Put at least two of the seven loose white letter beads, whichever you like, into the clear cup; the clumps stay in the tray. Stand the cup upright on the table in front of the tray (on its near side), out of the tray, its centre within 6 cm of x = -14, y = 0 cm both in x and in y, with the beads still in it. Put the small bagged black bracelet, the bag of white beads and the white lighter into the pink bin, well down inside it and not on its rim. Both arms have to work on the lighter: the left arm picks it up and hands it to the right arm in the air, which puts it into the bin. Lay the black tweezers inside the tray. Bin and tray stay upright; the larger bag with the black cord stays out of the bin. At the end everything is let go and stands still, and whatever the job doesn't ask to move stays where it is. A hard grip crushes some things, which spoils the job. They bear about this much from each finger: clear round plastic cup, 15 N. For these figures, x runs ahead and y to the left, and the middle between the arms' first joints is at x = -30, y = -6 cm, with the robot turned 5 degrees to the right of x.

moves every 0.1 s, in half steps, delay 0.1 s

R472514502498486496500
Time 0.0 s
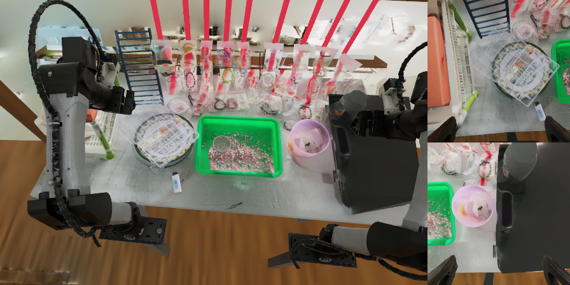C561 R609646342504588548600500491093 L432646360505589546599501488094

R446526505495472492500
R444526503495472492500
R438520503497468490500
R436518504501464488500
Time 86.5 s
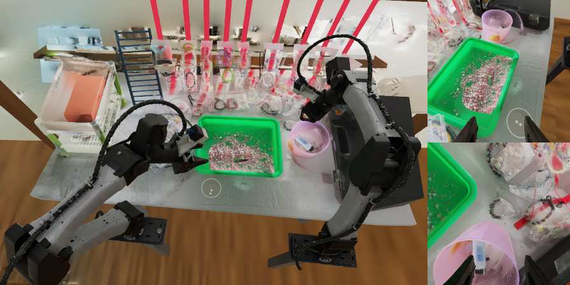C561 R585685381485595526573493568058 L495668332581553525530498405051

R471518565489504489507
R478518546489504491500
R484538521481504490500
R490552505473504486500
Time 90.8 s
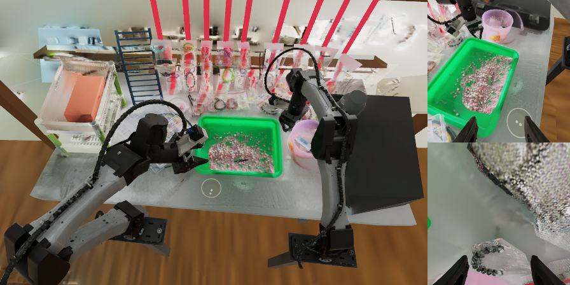C561 R581718390505600492567503574068 L495668332581553525530498405051

R493500509508492503500
R500500500500500500500
hold
hold
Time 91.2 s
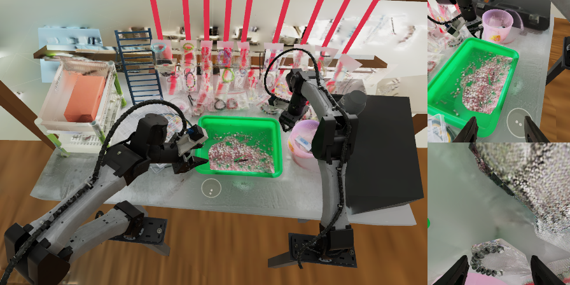C561 R581718390505600493566502575068 L495668332581553525530498405051

hold
hold
hold
R500500500500500500495
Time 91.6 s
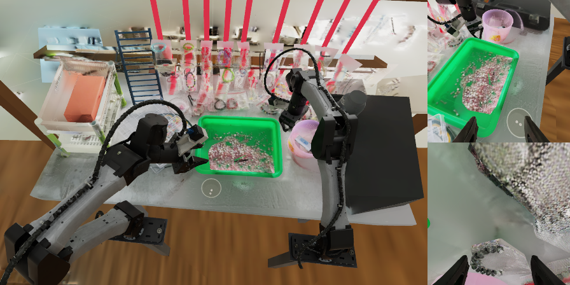C561 R581718390505600493566502575068 L495668332581553525530498405051

R500500500500500500495
R500500500500500500492
R500500500502500500492
R500500500500500500492
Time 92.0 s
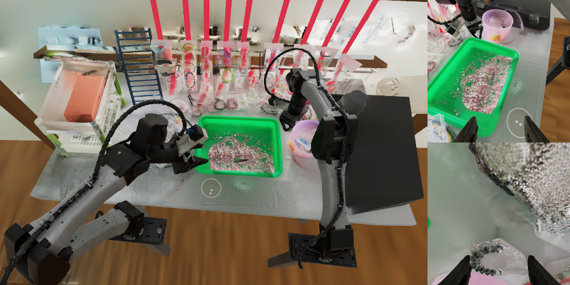C561 R581718390505600492566502575060 L495668332581553525530498405051

R500500500500500500492
R500500500500500500492
R500500500500500500492
R500500500500500500495
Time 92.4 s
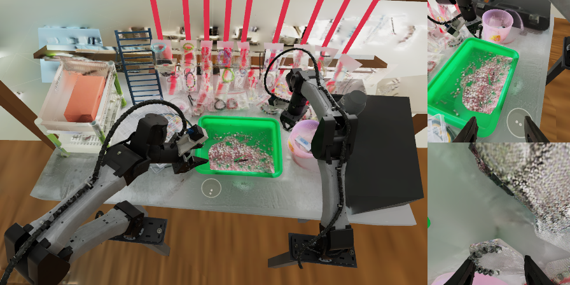C561 R581718390505600492566502575054 L495668332581553525530498405051

R500500500500500500495
R500500500500500500506
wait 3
R502472502
R502446502502500502500
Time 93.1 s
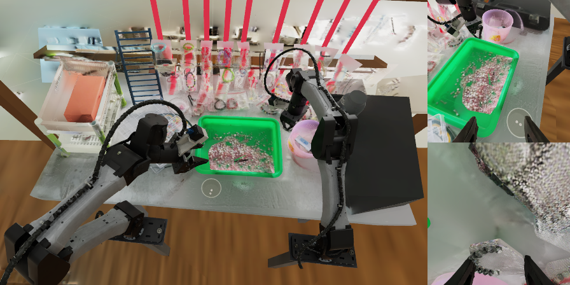C561 R581718390505600492566502575054 L495668332581553525530498405051

R500406504511500511500
R500384498518500521500
R495364492523498528500
R496334498533498533500
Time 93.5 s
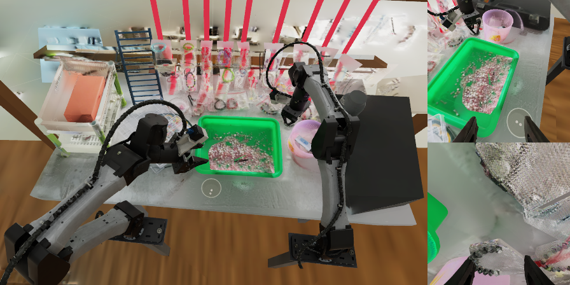C561 R580709391501600496566502575054 L495668332581553525530498405051

R497330492537498537500
R495344484535496537500
R502398456522496526500
R509442439511496513500
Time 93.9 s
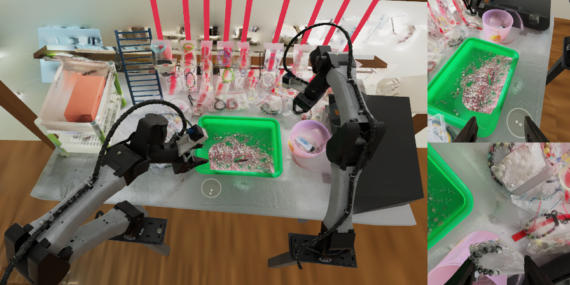C561 R582687389486598511567501574054 L495668332581553525530498405051

R516474424504496502500
R520486430506496497500
R526490433508496495500
R533490435509496493500
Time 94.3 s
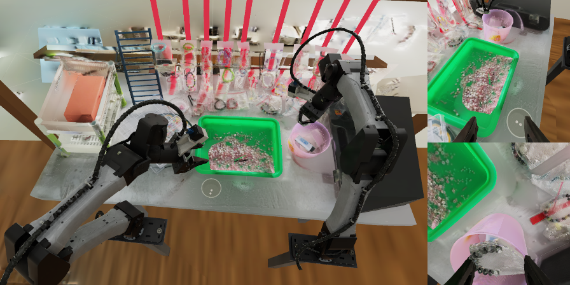C561 R583686375484599506567506574054 L495668332581553525530498405051

R527484464513496493500
R522506478514496495500
R517528490514498495500
R515530491512498497500
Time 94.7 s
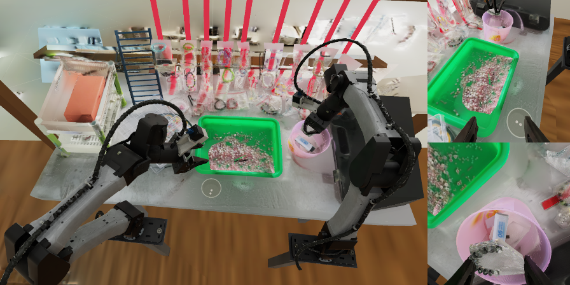C561 R587688366487599505566505575054 L495668332581553525530498405051

R512526503514498497500
R510516517518498498500
R508514517518498498500
R507512515516498499500
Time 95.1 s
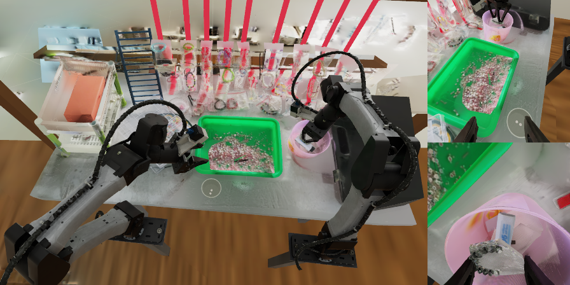C561 R587696364488599503566506575054 L495668332581553525530498405051

R507508513516498499500
R507504513514498499500
R507500511514500499500
R507500511512500499500
